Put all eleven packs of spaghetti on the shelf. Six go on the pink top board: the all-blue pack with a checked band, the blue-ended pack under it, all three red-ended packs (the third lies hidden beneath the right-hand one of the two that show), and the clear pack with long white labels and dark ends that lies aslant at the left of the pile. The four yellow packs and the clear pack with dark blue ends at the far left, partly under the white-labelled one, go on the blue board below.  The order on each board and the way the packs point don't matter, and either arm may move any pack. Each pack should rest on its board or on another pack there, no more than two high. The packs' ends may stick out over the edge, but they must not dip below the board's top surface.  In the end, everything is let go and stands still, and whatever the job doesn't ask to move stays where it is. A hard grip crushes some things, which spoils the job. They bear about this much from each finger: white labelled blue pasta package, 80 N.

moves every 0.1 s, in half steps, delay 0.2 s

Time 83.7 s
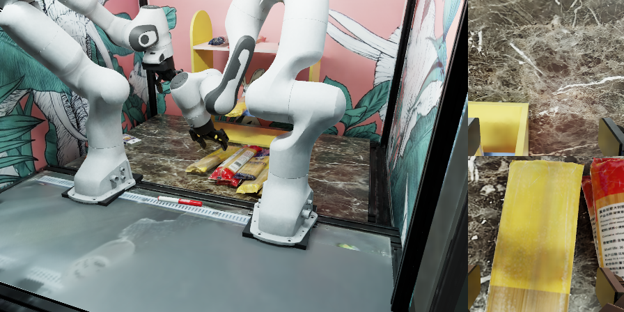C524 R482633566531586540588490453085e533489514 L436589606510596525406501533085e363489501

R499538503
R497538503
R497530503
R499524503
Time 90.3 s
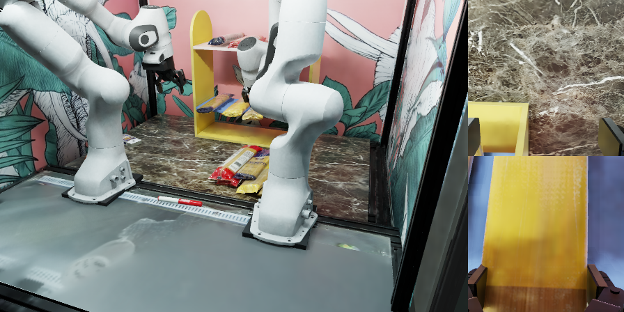C524 R529606612521583551594497466066e540482499 L436589606510596525406501533085e363489501

R506502517
R505504513
R503504514
R504504518
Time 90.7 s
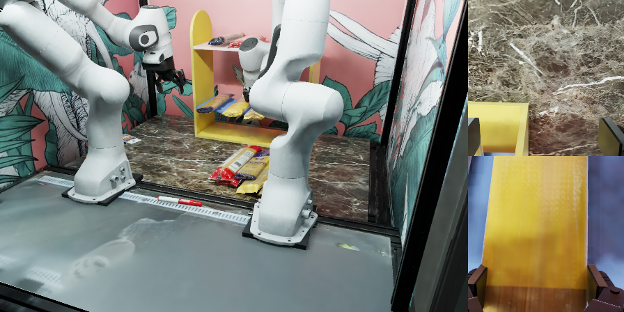C524 R530607615521583551594497466066e543483503 L436589606510596525406501533085e363489501

R504504518
R504502511
R500500506502500499519e493500505
R499500503502500499519e490500501
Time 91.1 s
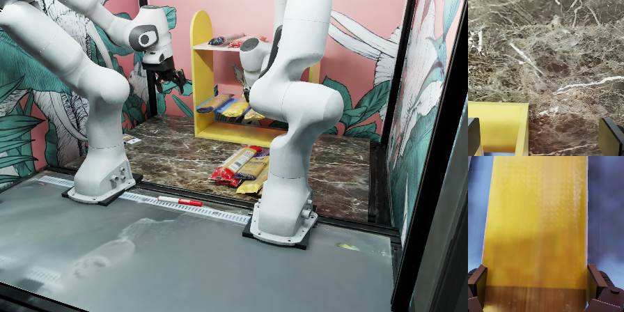C524 R531607618521583552594497466066e545484505 L436589606510596525406501533085e363489501

R496498501502500499519
R501500497500500500513
R504506494
hold
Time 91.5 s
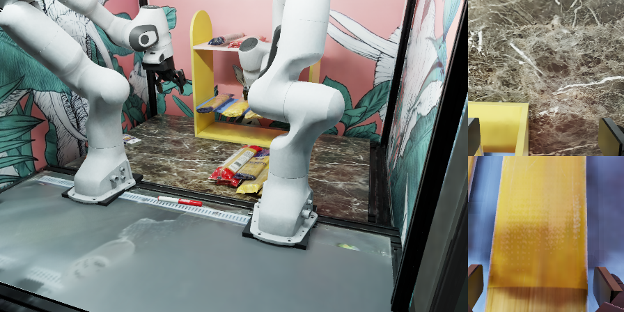C524 R531606619522582553594497466083e544484505 L436589606510596525406501533085e363489501

hold
hold
hold
hold
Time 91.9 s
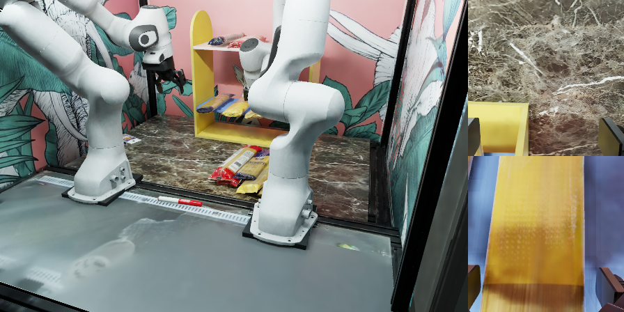C524 R531607618522582552594497466084e544484505 L436589606510596525406501533085e363489501

hold
hold
R493496487
R489492474
R482484453
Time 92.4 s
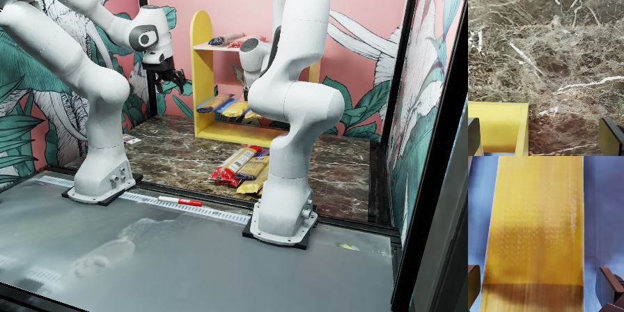C524 R531607618522582552594497466084e543484504 L436589606510596525406501533085e363489501

R479478441
R479468441496500501500
R483462445
R482460449496500501500
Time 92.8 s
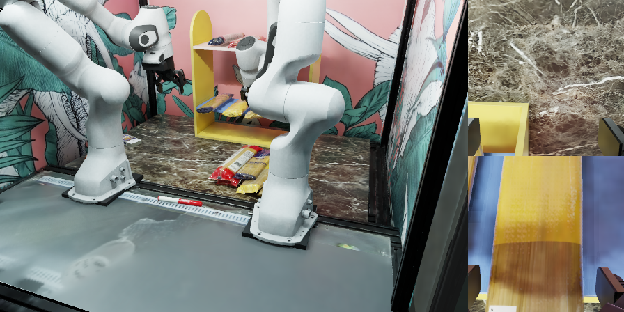C524 R527604609522583552594497466084e537481495 L436589606510596525406501533085e363489501

R480468443496502501500
R479476440494500502500
R481482439494500502500
R477494436492502503500
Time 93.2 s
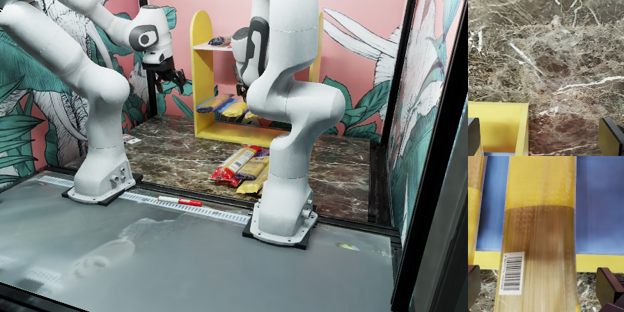C524 R523596599521584550594497466084e527479479 L436589606510596525406501533085e363489501

R476500438493502505500
R473508442491502505500
R475514441490502508500
R472522444486502509500
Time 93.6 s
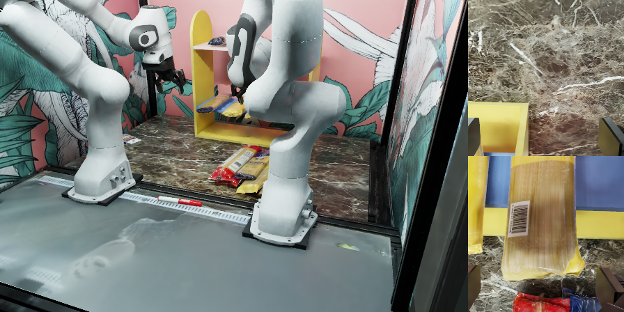C524 R518595586519587546594498465084e526479466 L436589606510596525406501533085e363489501

R471526449486502509500
R470530451486504509500
R470530451487504511500
R470532451487504511500
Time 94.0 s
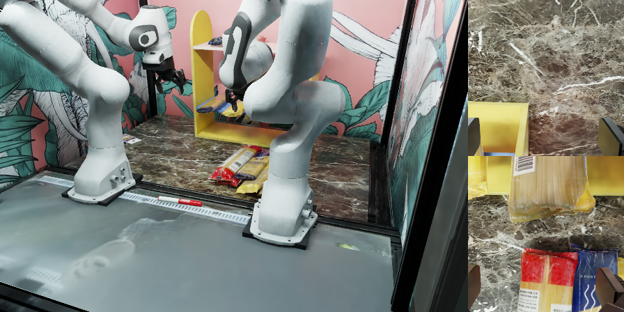C524 R511600575514592537593500463084e530480461 L436589606510596525406501533085e363489501

R470532451487504511500
R469532454487504511500
R468532452487504511500
R471538455489502510500
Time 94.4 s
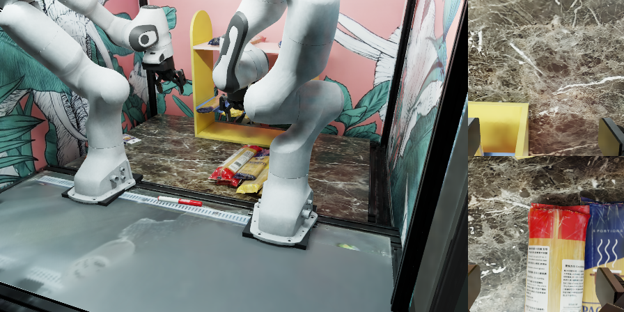C524 R505607565508596528592504460084e533479461 L436589606510596525406501533085e363489501

R476538462491502510500
R486526479494502506500
R492524490
R494526494499502503500
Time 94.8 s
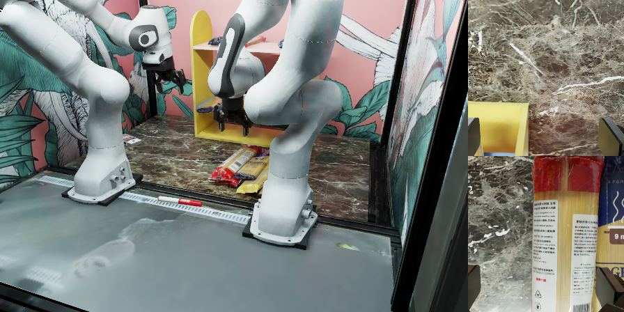C524 R499614556503598521590506458084e534479465 L436589606510596525406501533085e363489501

R493530492497502503500
R497524492
R499514496
R499514498
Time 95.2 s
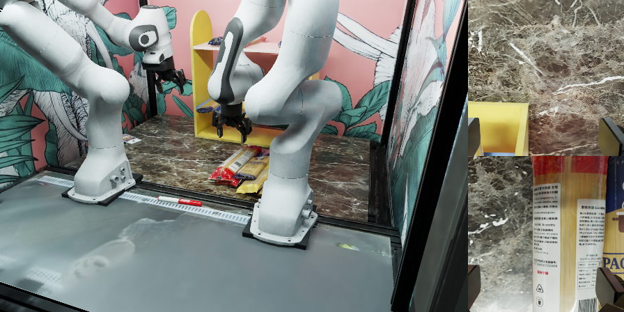C524 R498620554501598518590507457084e533478470 L436589606510596525406501533085e363489501

R500516500
R500516500
R500514500
R500510500
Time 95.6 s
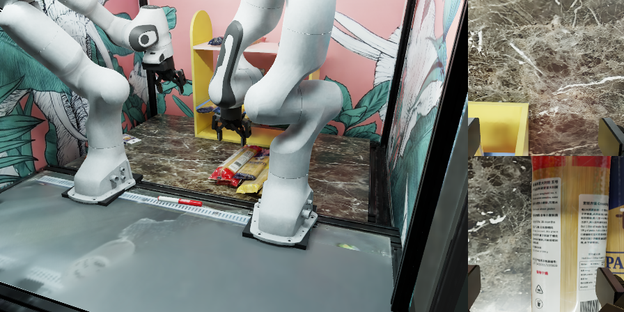C524 R497623554501598518590507457084e531478474 L436589606510596525406501533085e363489501

R501504502
hold
hold
hold
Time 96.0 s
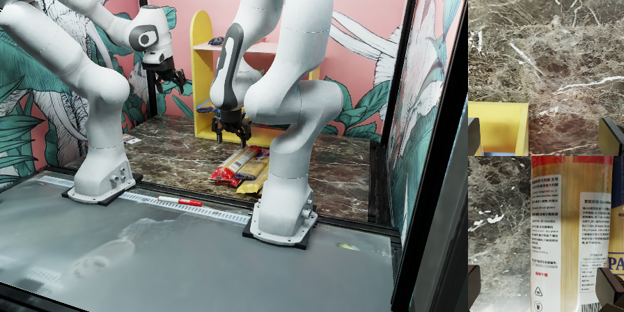C524 R497624554501598518590507457084e530478476 L436589606510596525406501533085e363489501

hold
R504512499
R504522499
R504532499
R503534501499498503500
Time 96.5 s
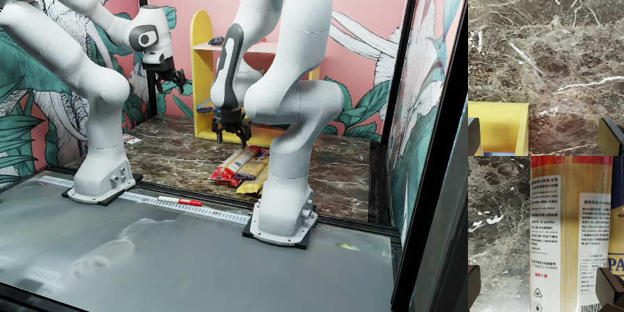C524 R497625554501598518590507457084e530479478 L436589606510596525406501533085e363489501

R501532502
R499532503
R497526503
R497520503
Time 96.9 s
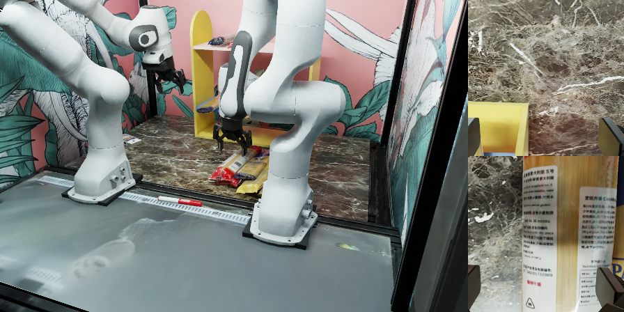C524 R498632553500598517590507457084e529480489 L436589606510596525406501533085e363489501

R486510507
R474502511
R469494515
R474492511
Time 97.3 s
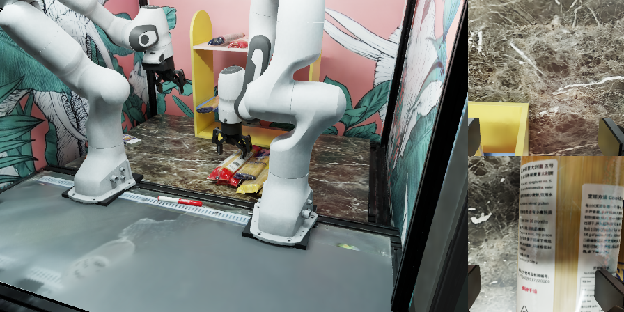C524 R496636554500598518590508457085e532482498 L436589606510596525406501533085e363489501

R487494505
R499488503497498491500
R505480502492496484500
R501478502490494476500
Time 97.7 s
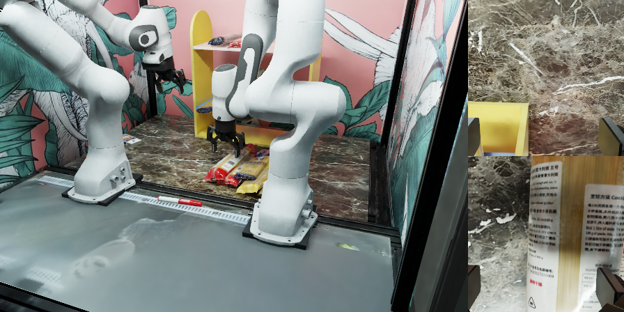C524 R492634556501598517590507458085e531482497 L436589606510596525406501533085e363489501

R499486503488492472500
R502496506488492470500
R503496509488492470500
R502496506489494474500
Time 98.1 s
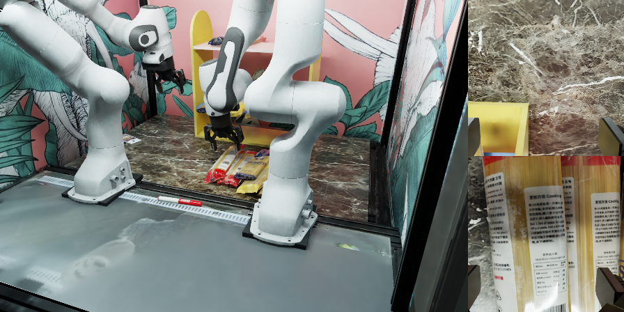C524 R493631556518598511592488463085e527481492 L436589606510596525406501533085e363489501

R499496504492494477500
R499498503496496489500
hold
hold
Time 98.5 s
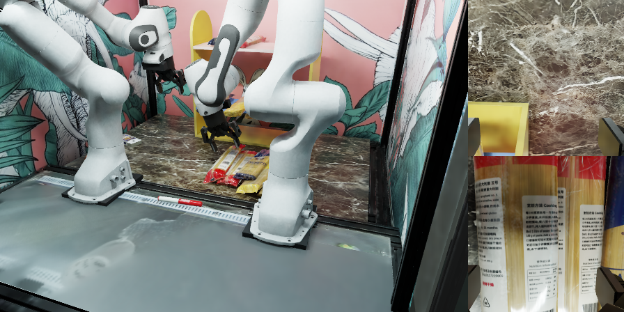C524 R494630558534594505590469468085e527482499 L436589606510596525406501533085e363489501

hold
hold
hold
hold
hold
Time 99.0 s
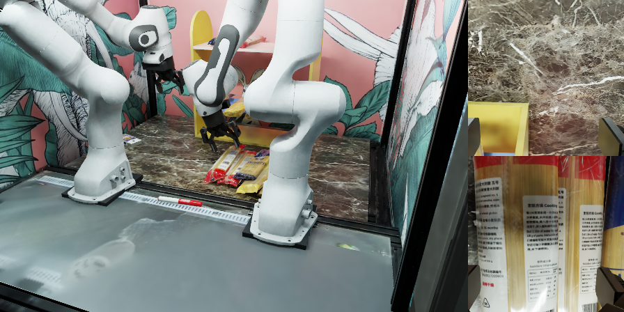C524 R494630558534594505590469469085e527483500 L436589606510596525406501533085e363489501

hold
R496512499501498502500
R489524498501494502500
R489538498503494501500
R492540501
R496536506
R498532505
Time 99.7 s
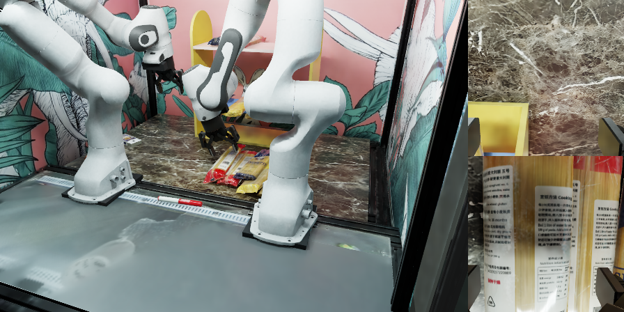C524 R492635557533594507591470471085e528485505 L436589606510596525406501533085e363489501

R499528504
R501524502
R503522501
R504522501
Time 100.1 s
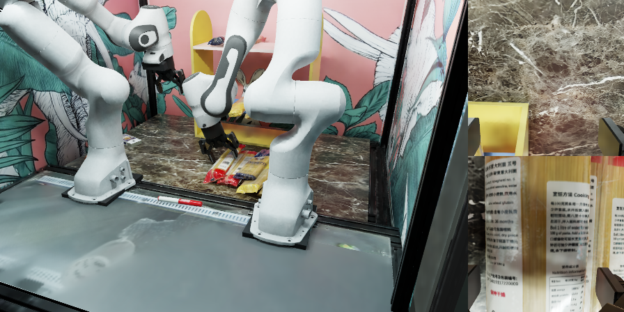C524 R492641557533594507591470471085e529488513 L436589606510596525406501533085e363489501

R503514501
R499506503
R501500502500498500494
R501500502500498500494
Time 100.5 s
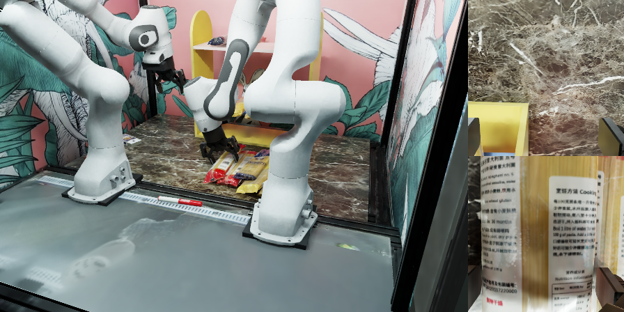C524 R493644557533594507591470471085e529490516 L436589606510596525406501533085e363489501

R501500502500500500490
R500502500500502500494
R500502500498500501487
R499502498498500501490
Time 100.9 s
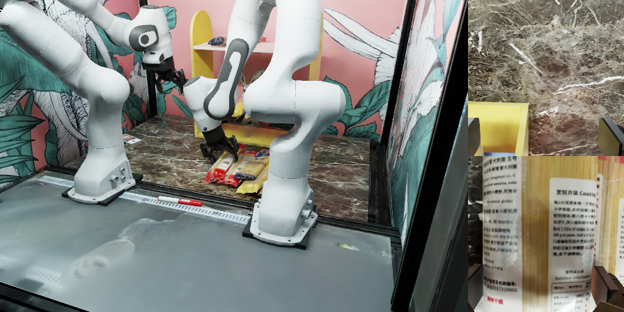C524 R493643557533594508591470472075e529489516 L436589606510596525406501533085e363489501

R499500498498500501460
R499500498500500500460
R499500498500500500460
hold
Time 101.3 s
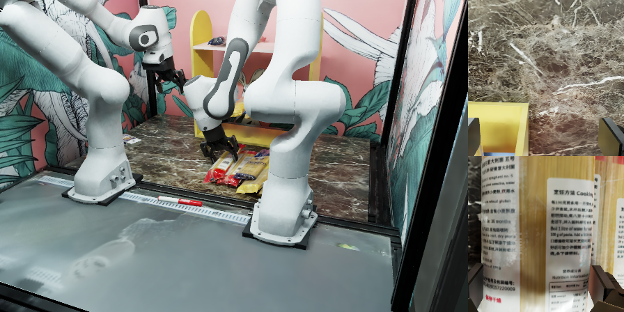C524 R493643557533594508591470472073e529489515 L436589606510596525406501533085e363489501

R499484498
R499468498
R501438502
R501422502
R502428499
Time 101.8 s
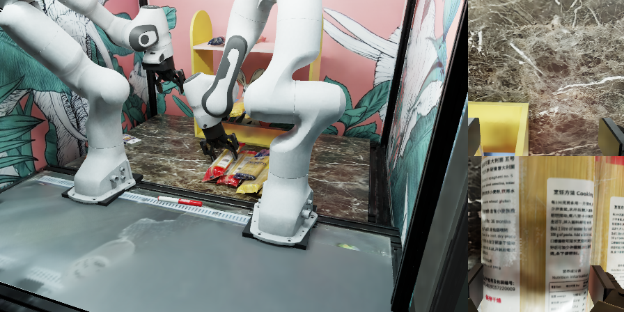C524 R493639557533594507591470472073e529487510 L436589606510596525406501533085e363489501

R501444497
R502476499
R501492502
hold
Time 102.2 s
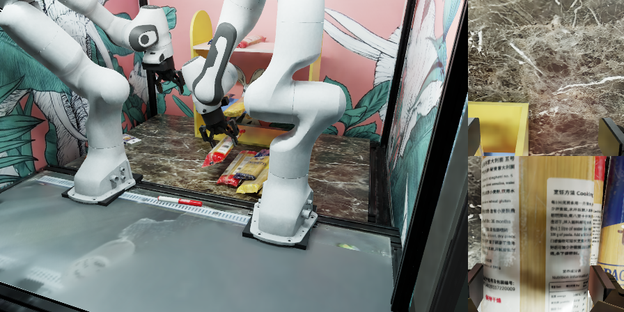C524 R493627556533594508591470472073e526481494 L436589606510596525406501533085e363489501

hold
R499496504
R499496504
R501498504
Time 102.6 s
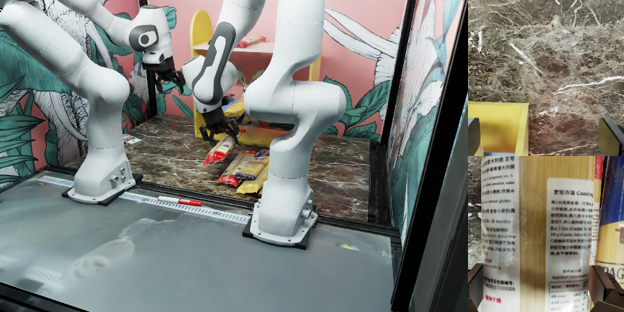C524 R493626556533594507591470472073e526481492 L436589606510596525406501533085e363489501

hold
hold
hold
hold
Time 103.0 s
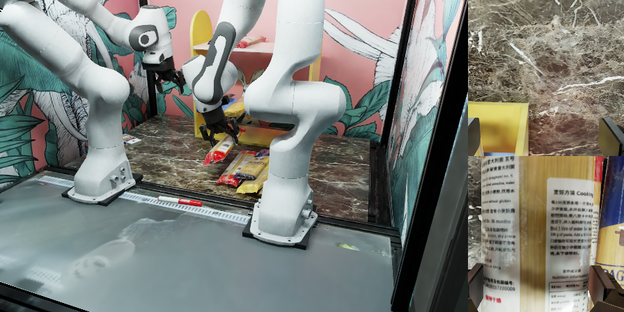C524 R493626557533594508591470472073e525481491 L436589606510596525406501533085e363489501

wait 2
R498488488
R496476478501500504490
R498452471502500506490
R503436471503502508490
R503446480500502506490
R504448488498500507490
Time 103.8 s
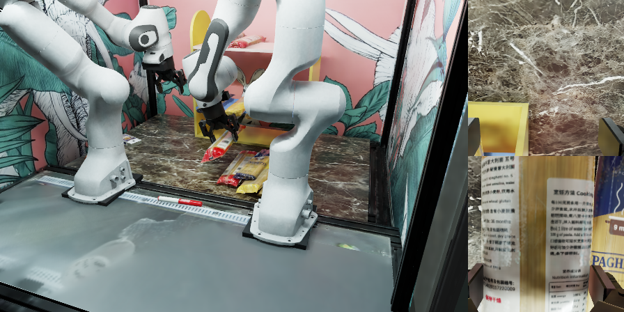C524 R493619553531595509592473471073e523480478 L436589606510596525406501533085e363489501

R507444495499502509490
R510430499501502508490
R508428493503500508490
R507436489501500508490
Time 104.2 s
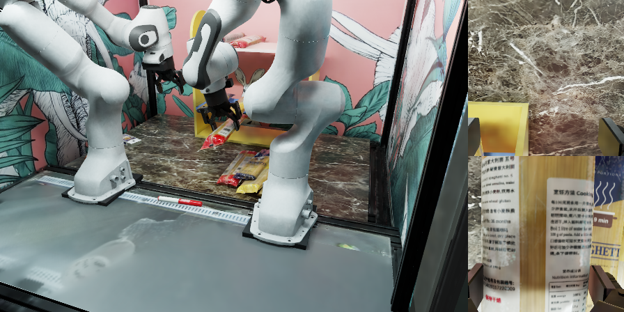C524 R494607552527596509592477470073e524481460 L436589606510596525406501533085e363489501

R509436495501502508490 Le493500509
R509432495501502508490 Le491500510
R505430496501500508490
R507432495501500508490
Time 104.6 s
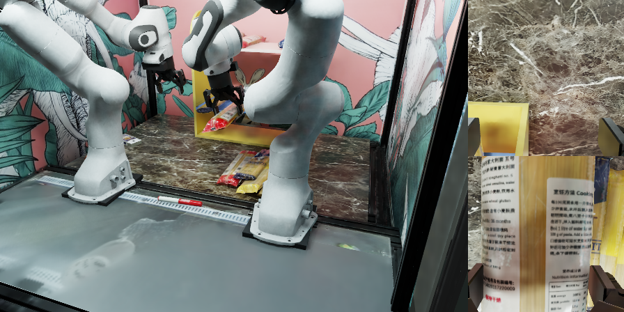C524 R496593550522597511593482468073e529484445 L436589606510596524406502533085e363489501

R507432495501500508490
R507432495501500508490
R507432495501502508490
R507432495501502508490
